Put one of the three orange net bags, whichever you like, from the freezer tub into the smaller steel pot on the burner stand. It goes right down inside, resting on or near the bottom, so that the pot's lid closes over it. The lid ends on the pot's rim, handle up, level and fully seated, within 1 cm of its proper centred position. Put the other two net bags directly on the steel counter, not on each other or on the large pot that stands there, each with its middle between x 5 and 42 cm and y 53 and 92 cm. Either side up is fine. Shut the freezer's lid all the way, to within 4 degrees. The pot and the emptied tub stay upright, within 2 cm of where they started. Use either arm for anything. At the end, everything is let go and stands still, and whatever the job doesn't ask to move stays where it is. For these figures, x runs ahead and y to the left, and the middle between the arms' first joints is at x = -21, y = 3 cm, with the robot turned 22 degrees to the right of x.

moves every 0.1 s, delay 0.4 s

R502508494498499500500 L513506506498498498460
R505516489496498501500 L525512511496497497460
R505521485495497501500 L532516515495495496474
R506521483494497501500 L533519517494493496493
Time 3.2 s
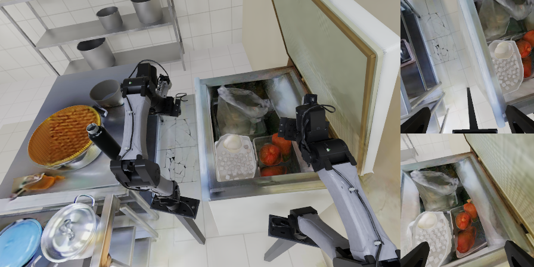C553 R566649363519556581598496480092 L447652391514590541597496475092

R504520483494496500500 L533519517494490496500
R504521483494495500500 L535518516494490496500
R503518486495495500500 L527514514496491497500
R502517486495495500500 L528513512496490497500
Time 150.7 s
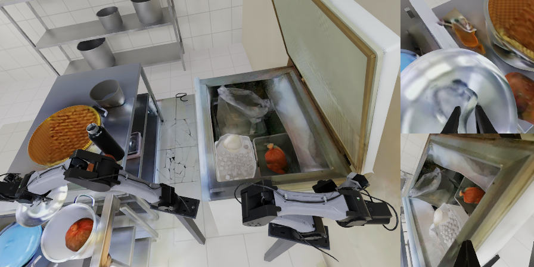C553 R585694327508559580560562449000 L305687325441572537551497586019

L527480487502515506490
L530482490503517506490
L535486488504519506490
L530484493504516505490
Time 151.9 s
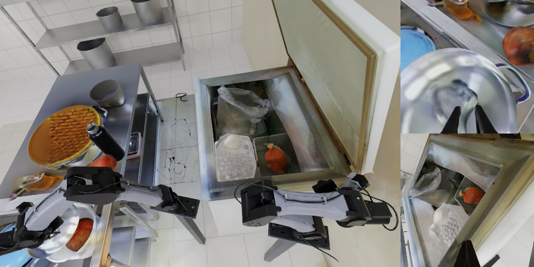C553 R585694327508559580560562449000 L325695300451573547571501571019

L504504511508507504490
L501501509508506505490
L500503508508505504490
L501504507509505504490
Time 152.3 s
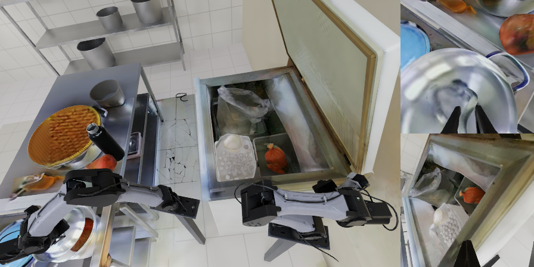C553 R585694327508559580560562449000 L329700300454574549574501567019

L500504507509505503490
L501504507508504503490
L500501508508504504490
L500498509508504504490
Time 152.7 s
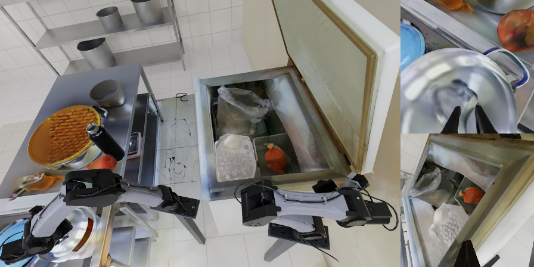C553 R585694327508559580560562449000 L330702300455574550575502566019

L499495509508504504490
L499494509508504504490
L500494509509504503490
L500494509509504503490
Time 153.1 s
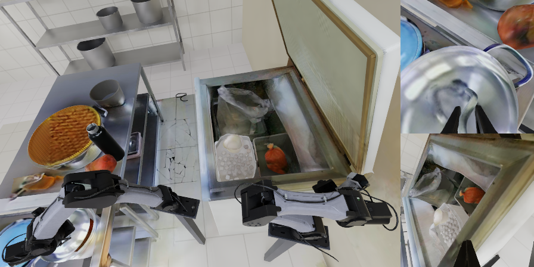C553 R585694327508559580560562449000 L330705300455574550576501565019

L500494509509504503490
L500494509509504503490
L500494509509504503490
L500494509509504503490
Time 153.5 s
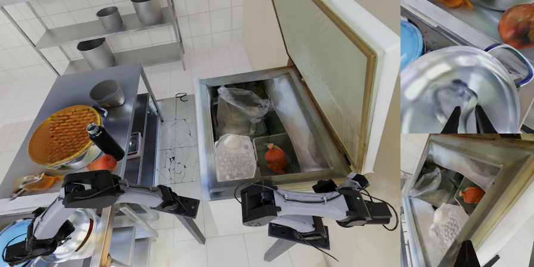C553 R585694327508559580560562449000 L330705300455574550576502565019

L500494509508503502490
L500493508507503502490
L500492507505502502490
L500492506505502501490
L501493506504501501490
L501493505504501500490
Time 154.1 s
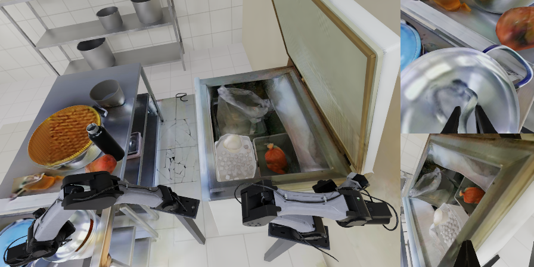C553 R585694327508559580560562449000 L330706301455571554577501564019

L500493505504501500490
L501493505504501500490
L501493505504501500490
L500493505504501500490
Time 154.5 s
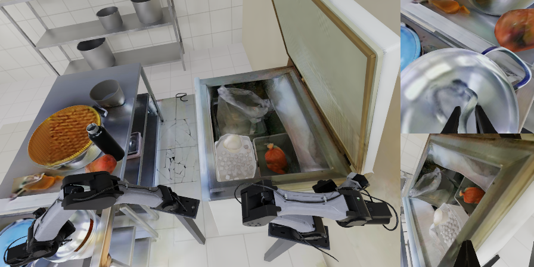C553 R585694327508559580560562449000 L330705301455570554577501563019

L500493505504501500490
L500493505504501500490
L500493505504501500490
L500493505504501501490
L500493504503501501490
L500494503
L500495502
L500496502
L500496502
L500496502
